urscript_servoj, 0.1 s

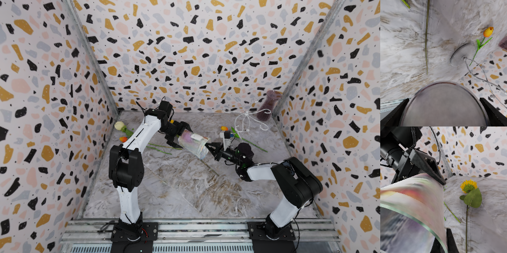R joints 27 100 36 63 -32 24, 357 -29 177, 53 85 -3, 77 -49 -41, 6. L joints -17 113 102 -62 36 -70, 386 84 182, 8 -64 -76, 72 -49 49, 90. Camera -124 88 885, 65 -3 -76, -1 -100 3
servoj([0.4786, 1.7449, 0.6203, 1.0935, -0.5625, 0.4192]) # right
rq_move(239) # right
servoj([-0.2911, 1.9644, 1.7859, -1.0820, 0.6296, -1.2184]) # left
rq_move(21) # left

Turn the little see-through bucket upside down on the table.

rq_move(255) # right
rq_move(38) # left
